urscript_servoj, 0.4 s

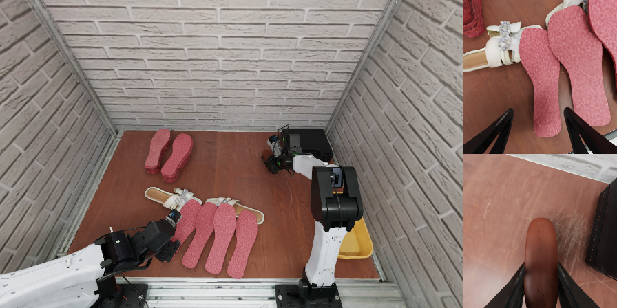R joints 2 119 77 -12 -12 -16, 511 -252 51, 57 23 -79, 37 -93 0, 43. L joints -55 57 26 -34 -19 -17, 169 155 68, 49 -15 -86, -52 -84 -15, 74. Camera -52 -57 802, 63 -1 -78, 0 -100 1
servoj([0.0348, 2.0696, 1.3524, -0.2102, -0.2124, -0.2789]) # right
rq_move(138) # right
servoj([-0.9616, 0.9933, 0.4584, -0.5853, -0.3305, -0.2952]) # left
rq_move(52) # left

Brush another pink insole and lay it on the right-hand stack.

rq_move(177) # right
servoj([-1.0646, 0.9676, 0.4155, -0.6190, -0.4050, -0.4332]) # left
rq_move(51) # left
